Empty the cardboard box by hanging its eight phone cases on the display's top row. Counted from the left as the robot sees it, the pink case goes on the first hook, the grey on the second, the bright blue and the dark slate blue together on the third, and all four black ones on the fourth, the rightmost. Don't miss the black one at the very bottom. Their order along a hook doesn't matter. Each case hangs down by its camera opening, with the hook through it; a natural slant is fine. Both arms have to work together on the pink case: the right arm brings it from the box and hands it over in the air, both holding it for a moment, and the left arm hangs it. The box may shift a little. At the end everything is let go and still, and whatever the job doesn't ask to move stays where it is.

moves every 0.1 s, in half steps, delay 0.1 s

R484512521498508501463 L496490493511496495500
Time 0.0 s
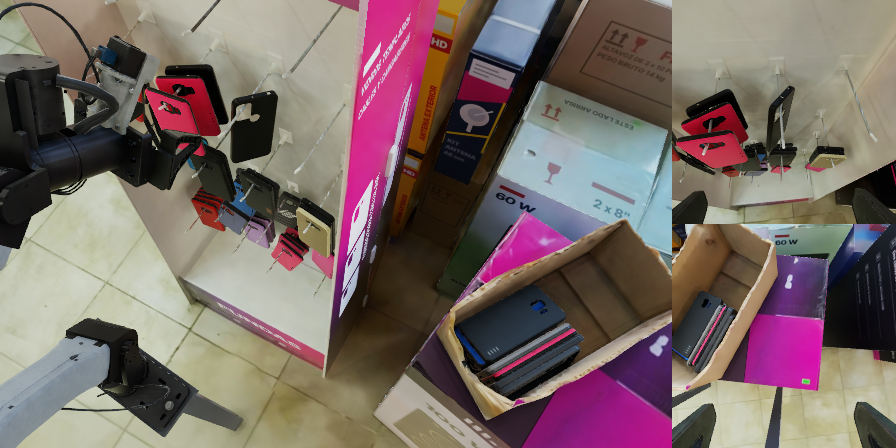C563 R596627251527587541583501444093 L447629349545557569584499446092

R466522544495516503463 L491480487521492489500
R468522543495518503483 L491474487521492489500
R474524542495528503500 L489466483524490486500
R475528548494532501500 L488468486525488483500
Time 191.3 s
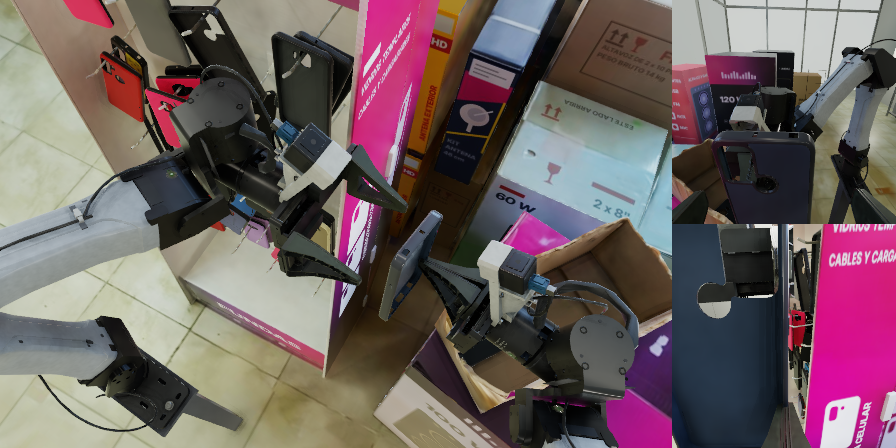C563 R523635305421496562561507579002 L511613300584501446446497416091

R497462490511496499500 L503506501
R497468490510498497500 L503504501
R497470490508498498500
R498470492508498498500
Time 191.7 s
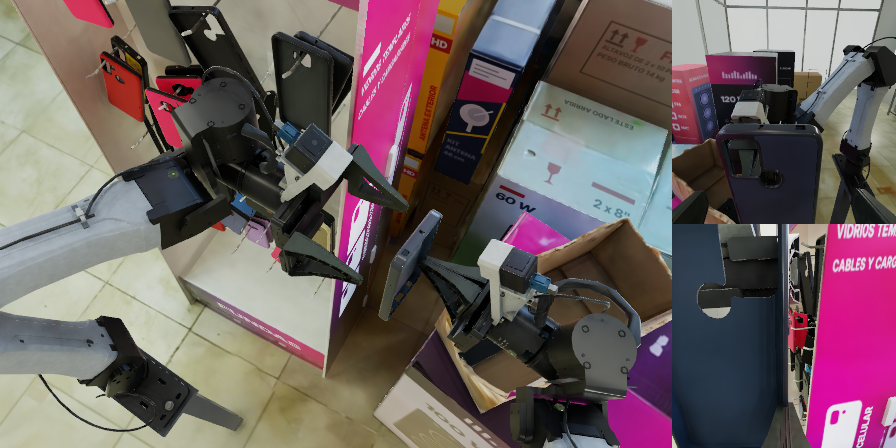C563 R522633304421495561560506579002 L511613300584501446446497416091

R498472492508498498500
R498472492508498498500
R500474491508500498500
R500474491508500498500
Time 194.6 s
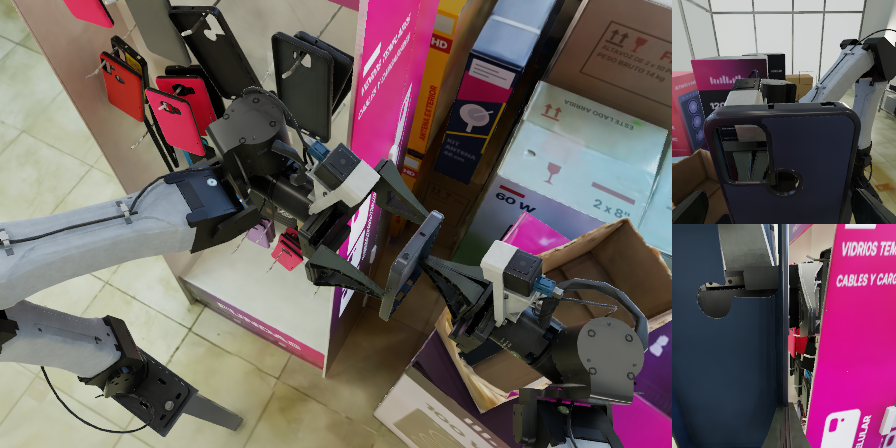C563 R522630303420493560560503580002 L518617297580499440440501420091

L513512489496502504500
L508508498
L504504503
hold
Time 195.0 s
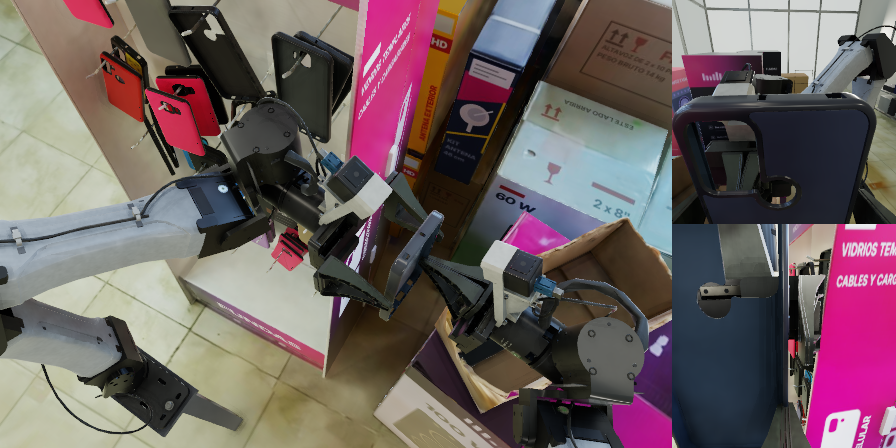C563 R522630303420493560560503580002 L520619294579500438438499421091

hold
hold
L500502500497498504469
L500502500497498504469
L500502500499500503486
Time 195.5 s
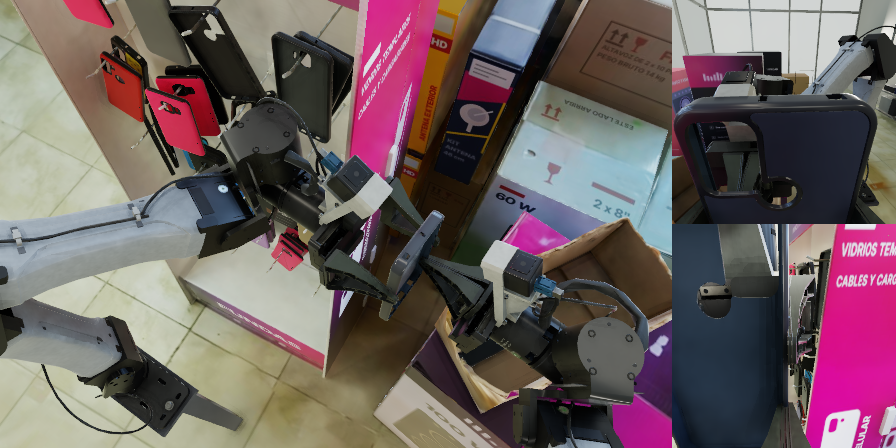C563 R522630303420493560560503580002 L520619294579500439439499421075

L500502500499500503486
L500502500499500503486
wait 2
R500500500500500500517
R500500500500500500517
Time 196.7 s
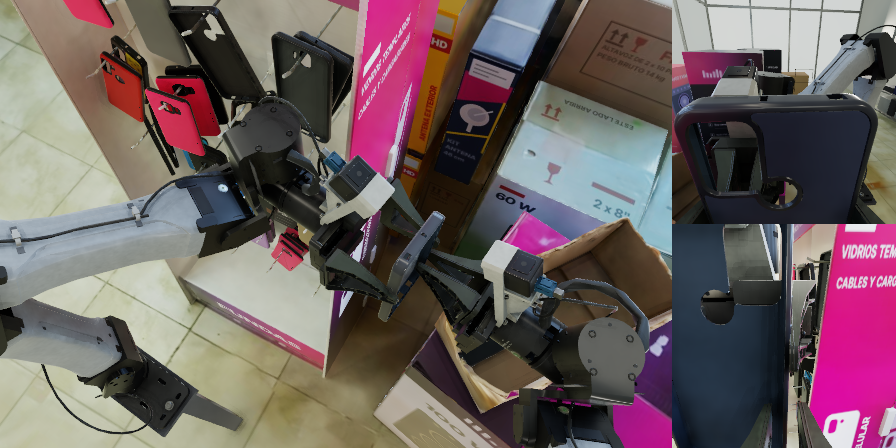C563 R522629303420493560560502580018 L520619295579501439439498421075

R542510468
R557520458492502502500
R555538463475512504525 L478496518504482498490
R546548472463522507525 L455494536507466501490
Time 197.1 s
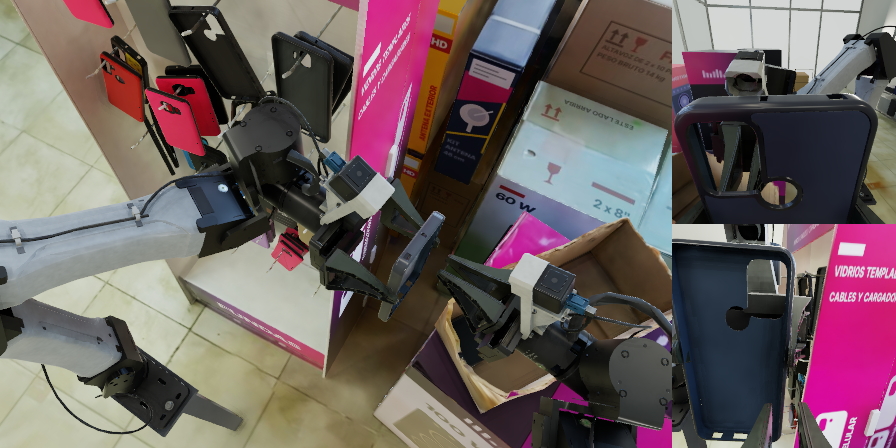C563 R528627299421492561561499579025 L520619295579501439439497421075

R538544483462530505511 L437490547511454499490
R540542495465538502500 L430486557518448496490
R545546504466544499500 L433496563517446498490
R549544509466546499500 L437506565516446501490
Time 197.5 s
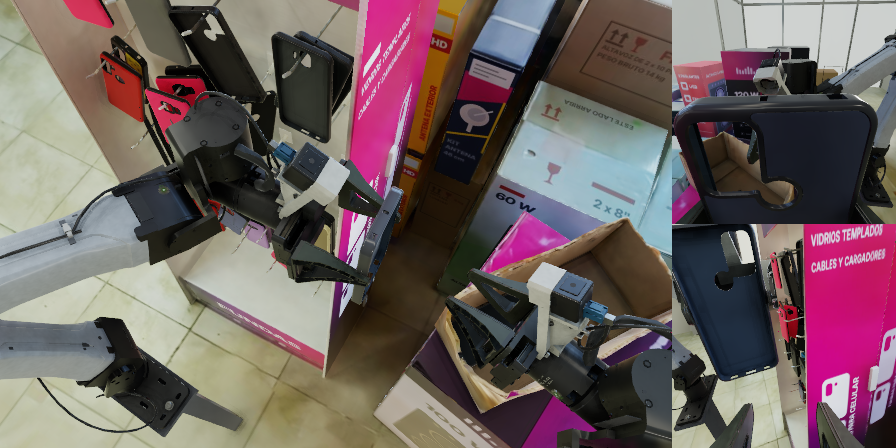C563 R532630295428503570569518570043 L510616301590504458458500409075

R551542512468546498500 L437508567516446501490
R551536512468546498500 L435508566516446501490
R551530512468546498500 L435508566515444504490
R551520512470548497500 L435508566515444504490
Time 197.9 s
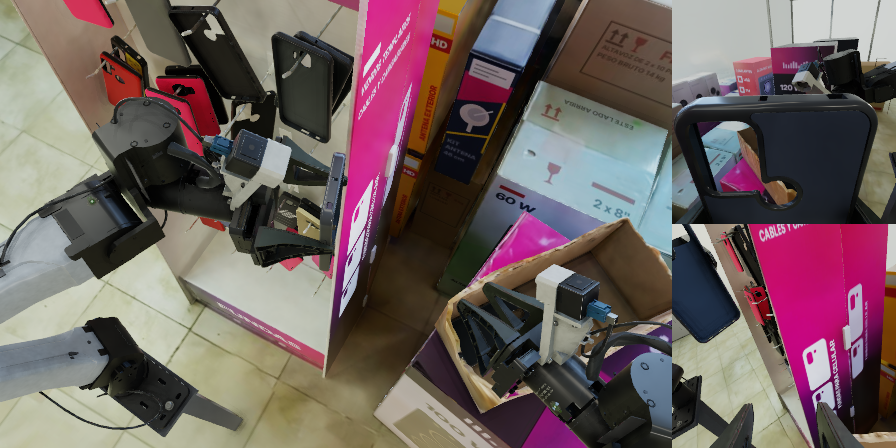C563 R538636295444518581581531550043 L499614310599506485484507402075

R547516510470546497500 L433508567515444504490
R545520509466546499500 L434512569513444504490
R547520508466546499500 L431514568512446505490
R547522508466546499500 L431514568512446505490
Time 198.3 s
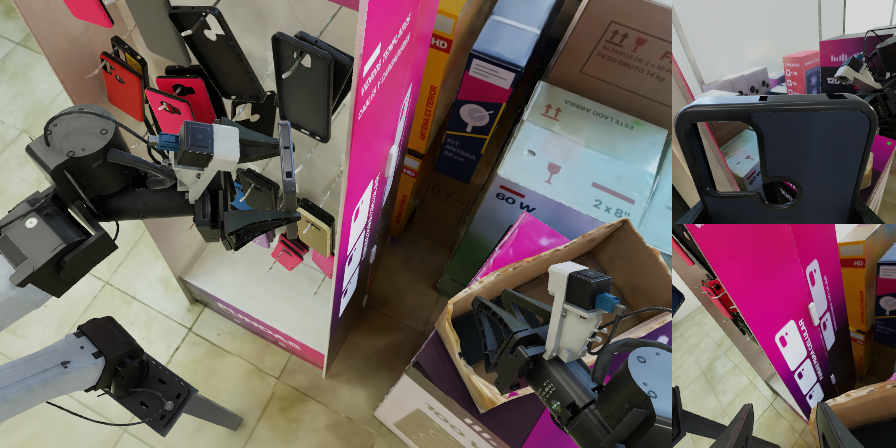C563 R543639295461535586589537526043 L488612319599506514513515402075

R548522507466546499500 L431514568510446506490
R548524507464546500500 L430514566510444506490
R548530507462548501500 L429514567510444506490
R548536507462548501500 L427516568510444506490
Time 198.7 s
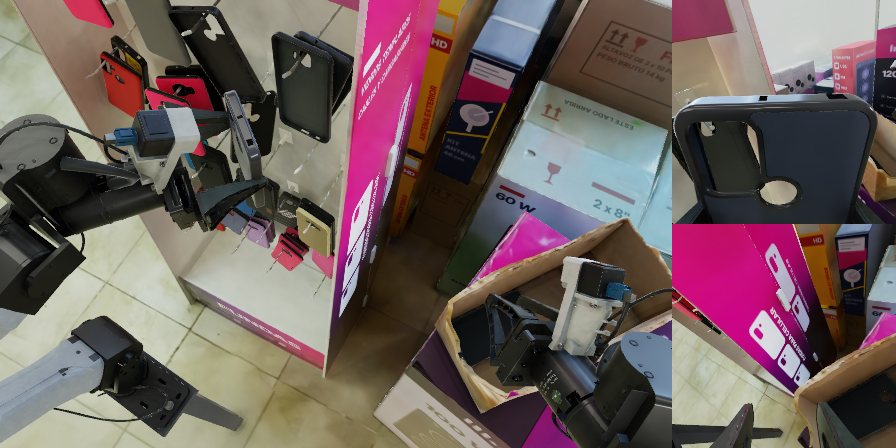C563 R548639294478550584592539501043 L476610328591504541539522411075

R547538505462548501500 L427518568508444507490
R547536505462548501500 L426518566508444507490
R547536505462548501500 L423516565508444507490
R547536504462548501500 L421516566508442507490
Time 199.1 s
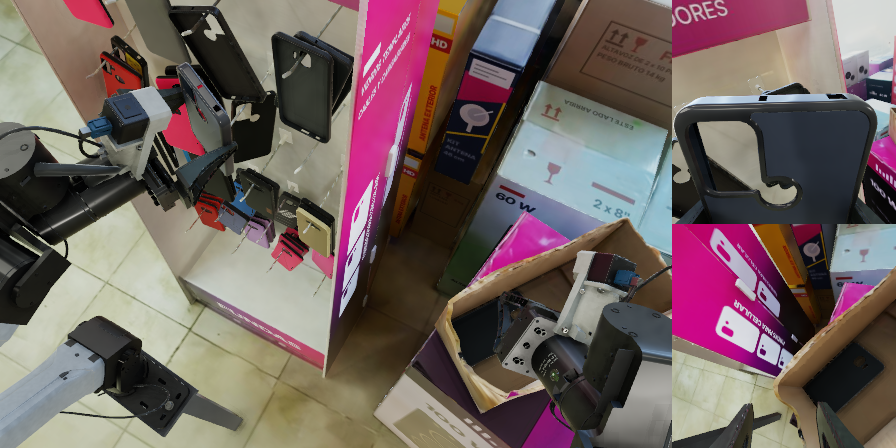C563 R553643294494565575589538475043 L465608337576502565562528426075

R546534502462546501500 L429516573508444507490
R546534502462546501500 L435516580507446505490
R544532503464546500500 L463524583504460504490
R543534501463546498500 L488540584496472506490
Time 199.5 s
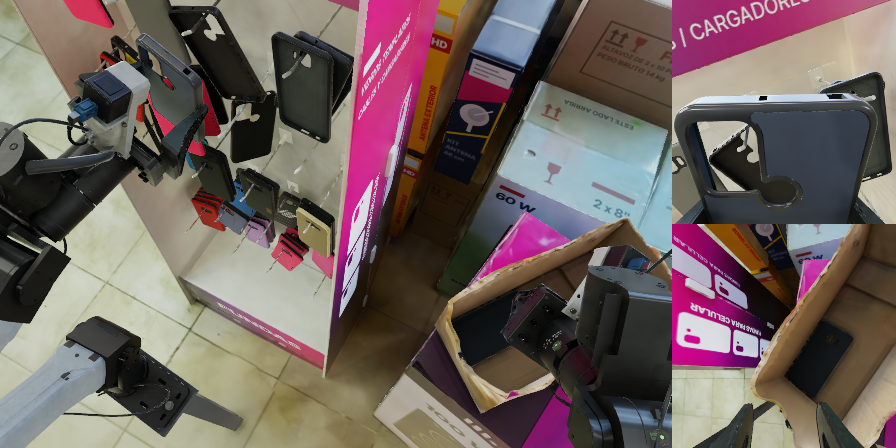C563 R558646293507579561581531450043 L456606347557496582579532447075

R541542502462546499500 L510548578493484508490
R541548502462546499500 L519546569495490507490
R538566504463544503500 L513534543496494504490
R535580503464542505500 L504530521496496504490
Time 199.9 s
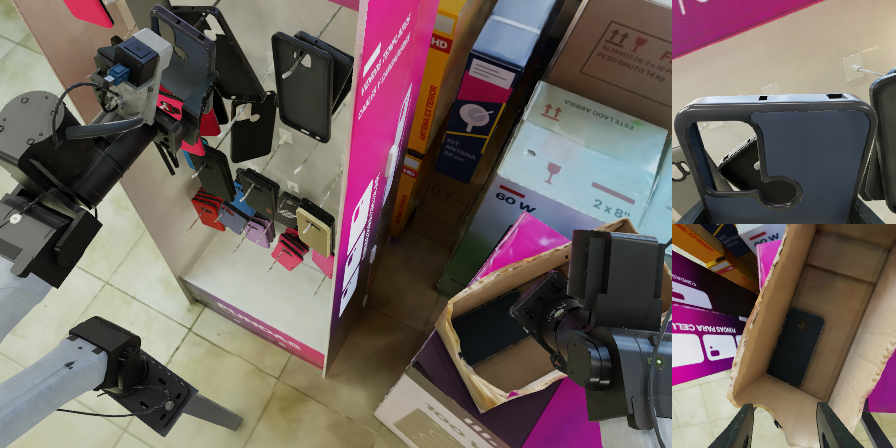C563 R562650293516590541568521430043 L457609359549498587582533454075

R532590502465536506500 L501522506
R529588499469532505500 L500516500
R530578496473528504500 L500516500
R526552494480520501500 L500516500
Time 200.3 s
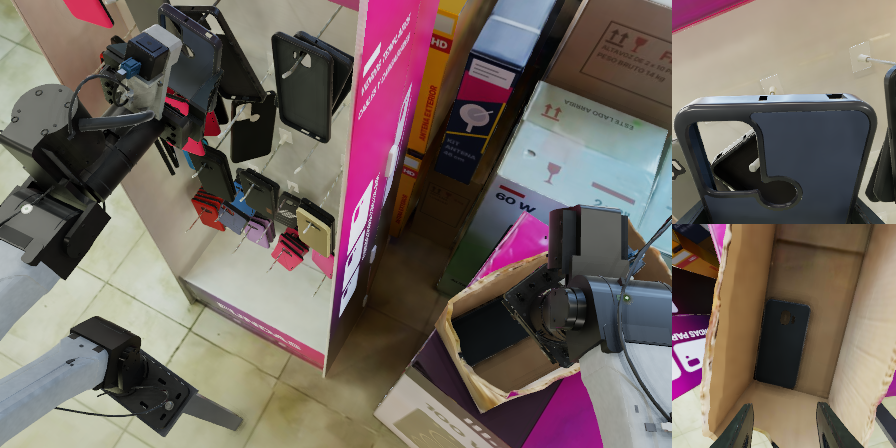C563 R564661295516596525556512418043 L458611361548500588583533455075

R523546493483518502500 L500516500
R521544494483516502500 L500516500
R521548492481516503500 L500516500
R519550493481514503500 L500514500
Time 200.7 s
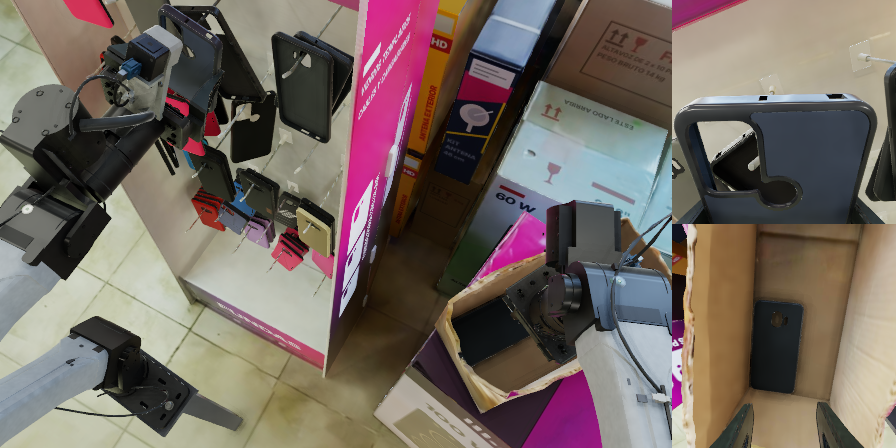C563 R566666295516597519551509414043 L458612361548500588583534455075

R518546491483512502500 L499508498
R516542492483510502500
R515542490483510502500
R515542490484512504500
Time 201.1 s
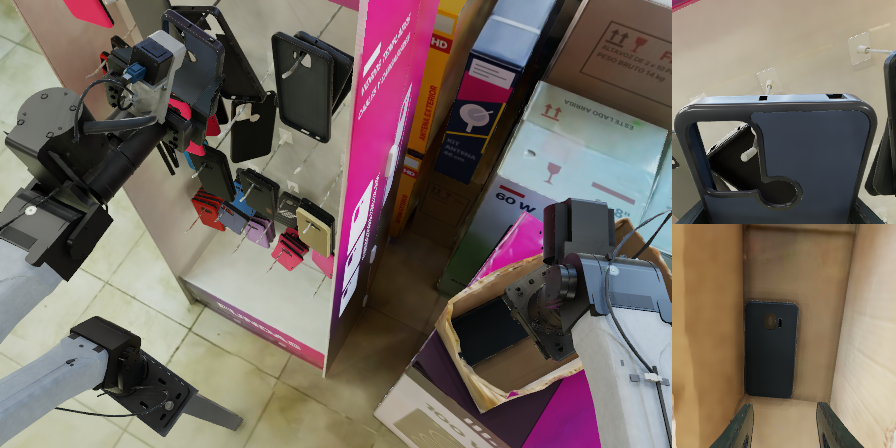C563 R566669295515598515548506412043 L458613361548501588582534454075

R515538490486510503500
R513532489487508502500
R511526490487506502500
R511526490487506502500
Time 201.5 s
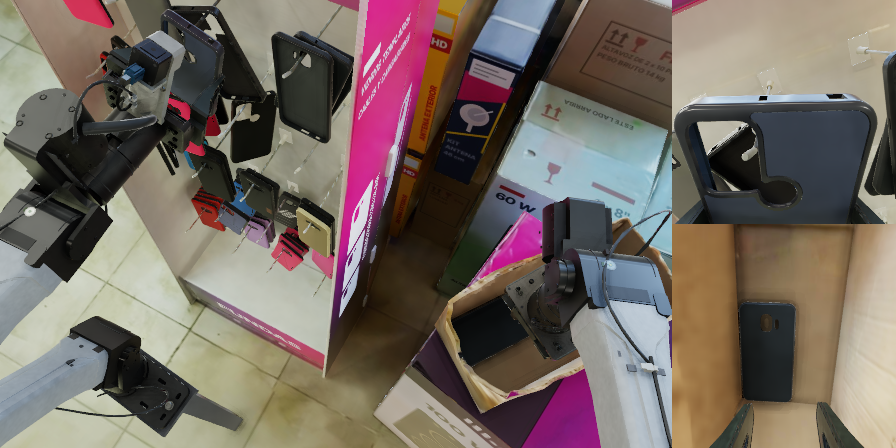C563 R567671295515598512546504411043 L458613361548501588582534455075

R511526490489506501500
R511528490489506501500
R510528488489506501500
R510528488489506501500
R512528487487504502500
R512528487487504502500
R510528488489504501500
R510526488489504501500
R510528488489504501500
R510528488489504501500
R516544496490504503500 L500504504
R522562504491504504500 L502506508498500501490
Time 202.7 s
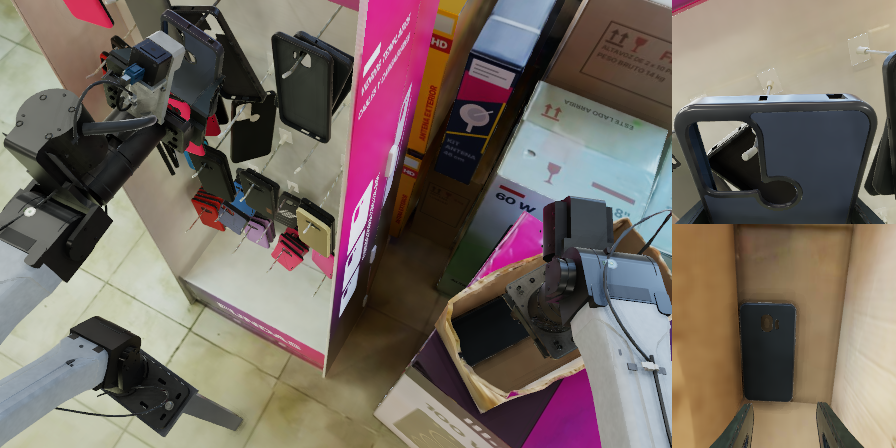C563 R567671296515598513545505411043 L458613361548501588582534455075

R529580508489506505500 L501512511497500504490
R527592500486504507500 L503514514496500504490
R524598495484502508500 L504516516496502504490
R522598491484502508500 L504516518496502504490
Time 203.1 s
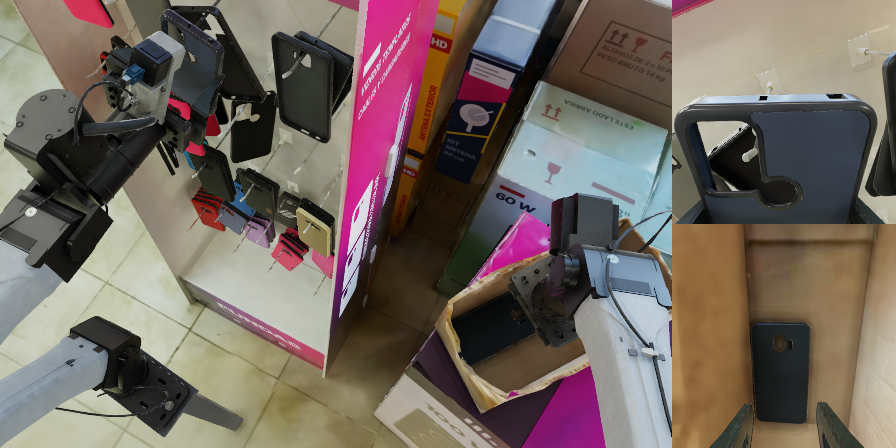C563 R570676301514598517543509410043 L458613361548501588582534455075

R517584485483500506500 L504510513
R513580482481500507500 L504508512
R513578482483500506500 L504504512
R514578484485502505500 L504504512
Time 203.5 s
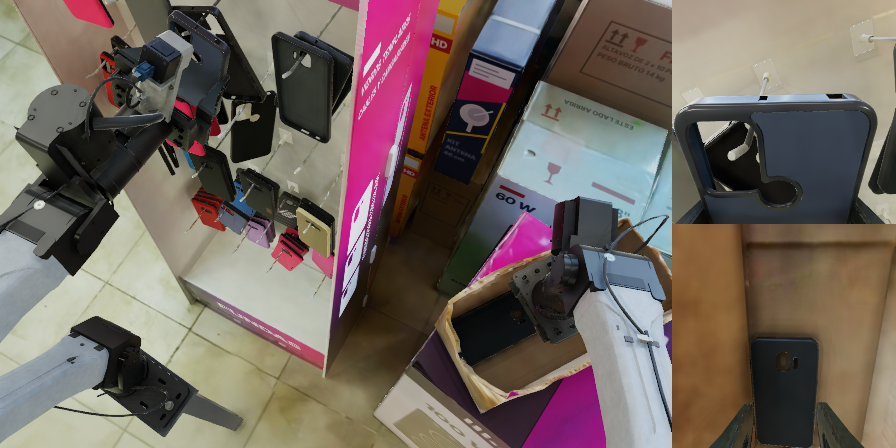C563 R573682304512598517543511410043 L458615363548503588582535454075

R513570478483502506500 L503506510
R508568471480500505500 L503506510
R508568471480500505500 L504506512
R508568471480500505500 L504508513
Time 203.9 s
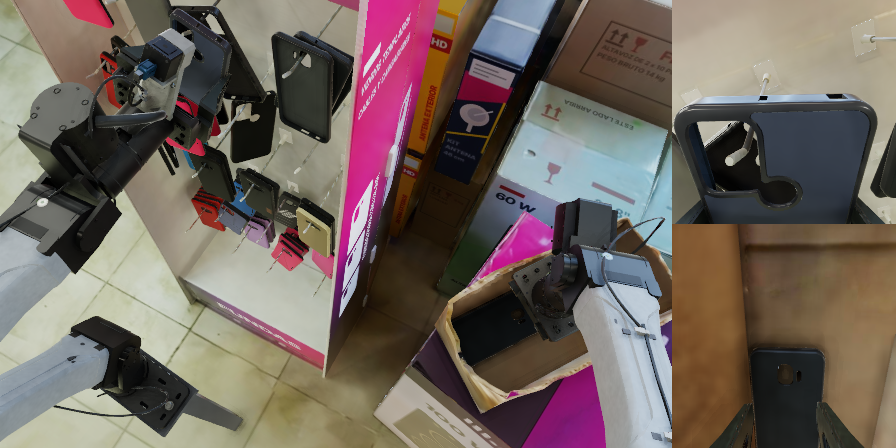C563 R574686305510598517542511410043 L459615364548503588582535454075

R507564470480502505500 L504508512
R507564470480502505500 L503506510
R504564469479502504500 L501504506
R506566468479502504500 L501504506
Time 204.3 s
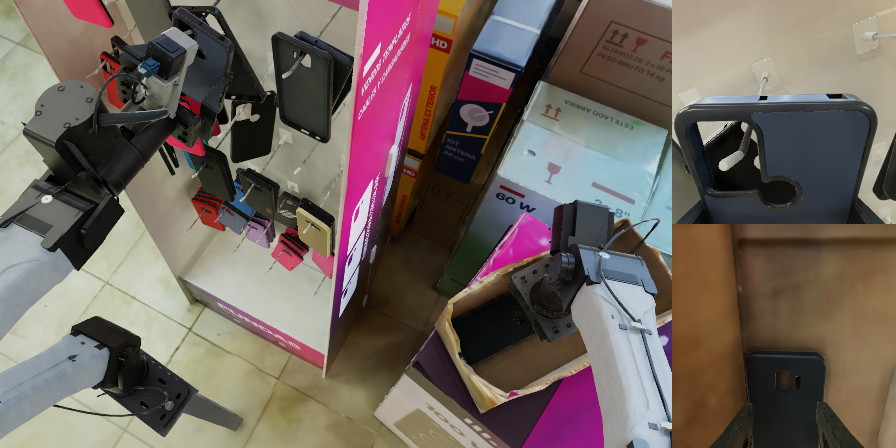C563 R574689305509598515542510410043 L459616365548503588582535454075

R506560468481502503500 L501504506
R507552470484502504500 L501504506
R506550468484502504500 L501504506
R506550468484502504500 L503504505
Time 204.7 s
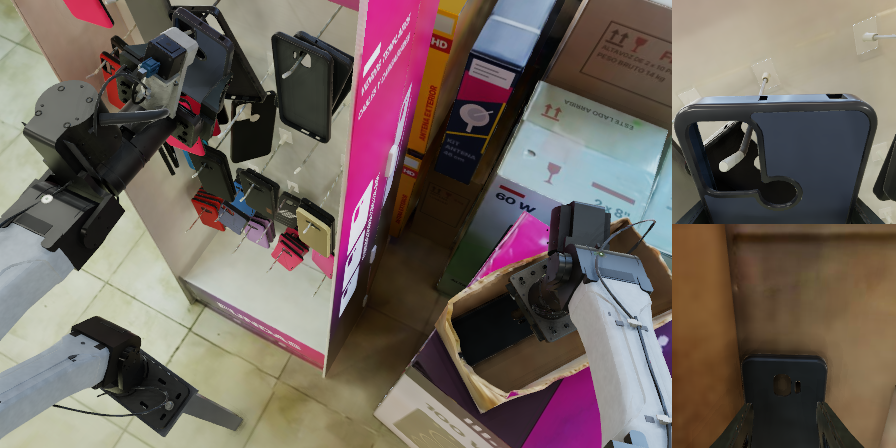C563 R574690305509599514542509410043 L459616365548503588582535454075

R506550468484502504500 L502502504
R506550468484502504500
R506550468483502502500
R505548466483502502500
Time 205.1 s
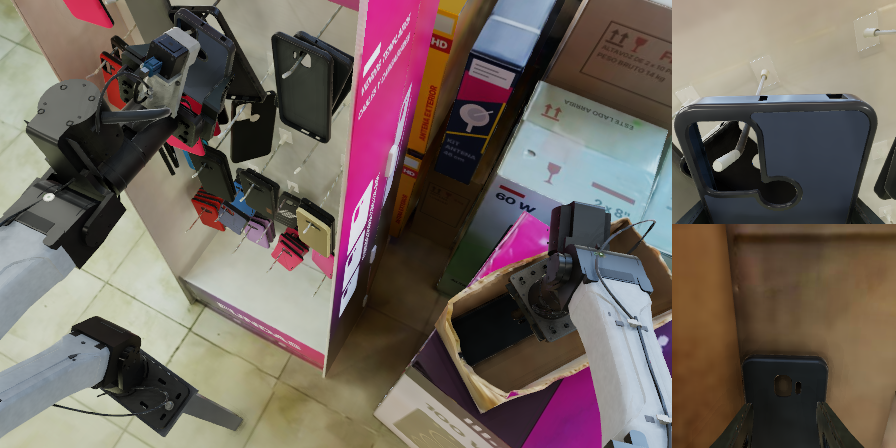C563 R574690305509599514542509410043 L459617366548504588582535454075

R505548466481502503500
R505548466483502502500
R506548468483502502500
R505548466483502502500
R506548468483502502500
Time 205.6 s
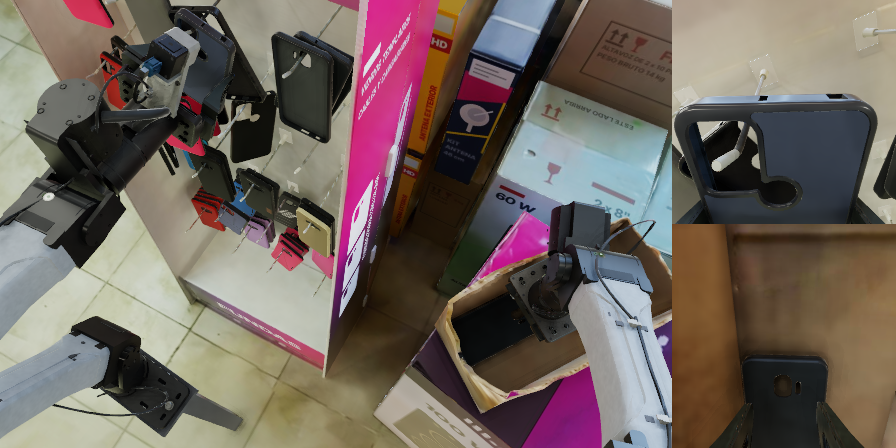C563 R574690305509599514542509410043 L459617366548504587581535453075

R506548468483502502500
R500500500500500500500 L500500500
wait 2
R505502497
R506504490
R508508485496500500500
R508514476494500501500
R507518470491500500500
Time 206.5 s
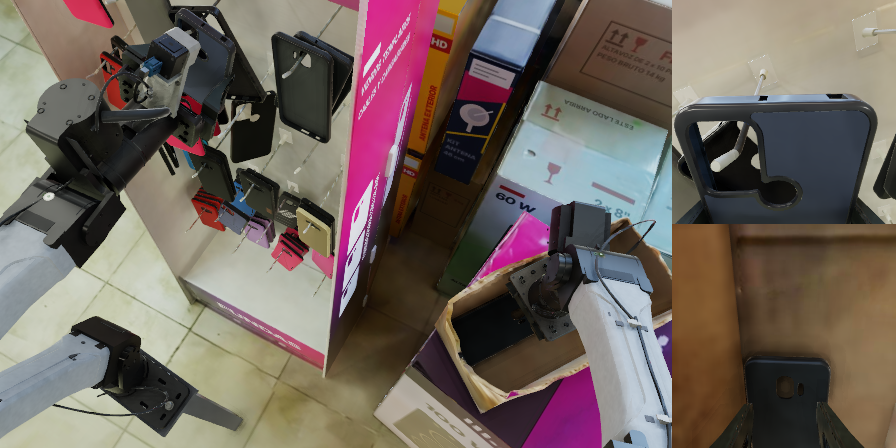C563 R574690306509598515542510410043 L459617366549504587581535453075

R507524465489500501500
R507528465487500502500
R509528469487500502500
R507530470487500502500
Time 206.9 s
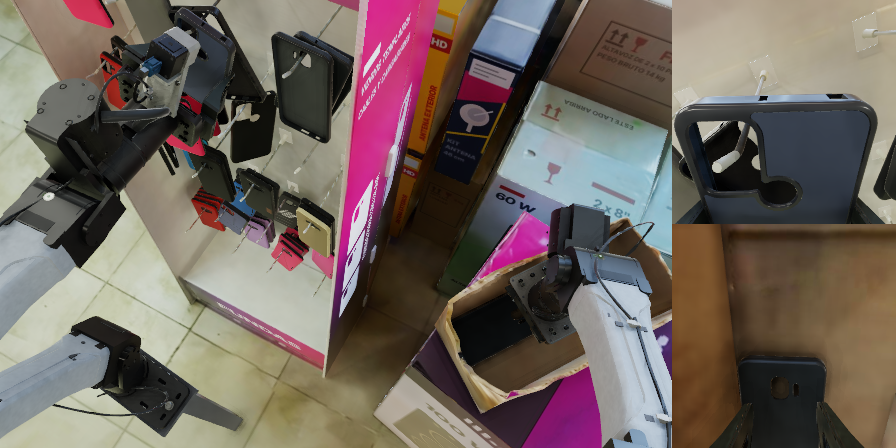C563 R574691305509599514543509410043 L459617366549504587581535453075

R504536469486500503500
R504540469486502503500
R504540469486502503500
R504540469486502503500
R504540469486502503500
R504540469486502503500
R504532476487500502500
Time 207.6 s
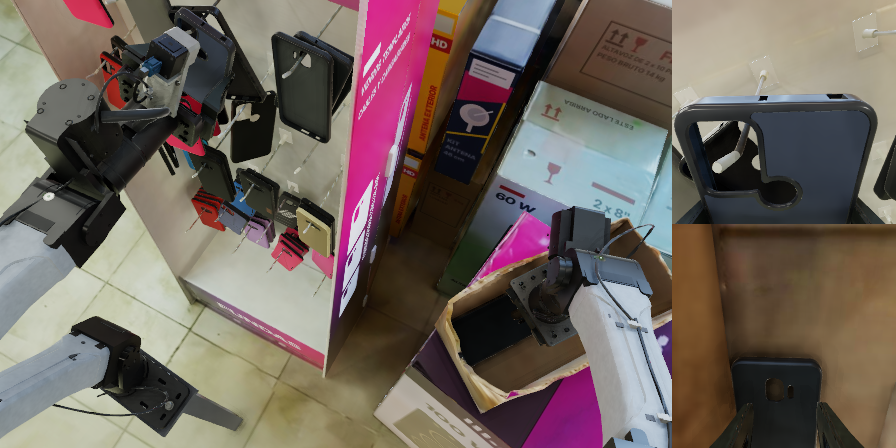C563 R574692303509599512542507410043 L459617366549504587581535453075

R501524484491500500500
R499516489494500501500
R500512491
R499510494
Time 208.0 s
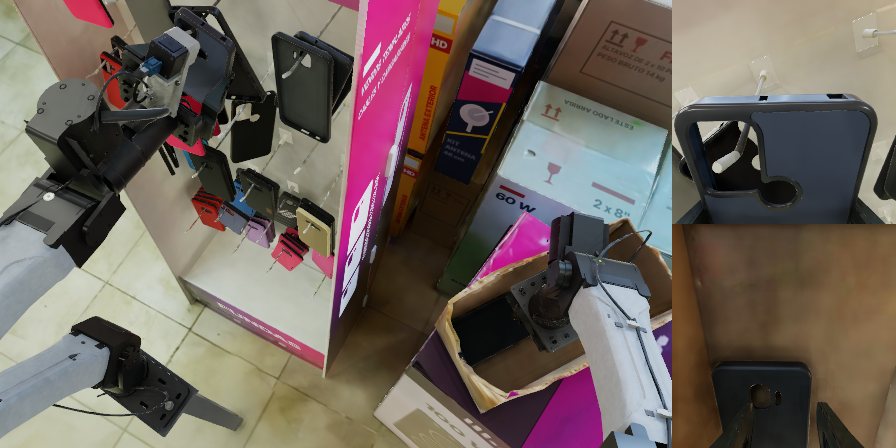C563 R575695302508599509542505409043 L459617366549504587581535453075

R499510494
R499510494
R499510494
R499510494
R499510494
R499508494
R500504496
hold
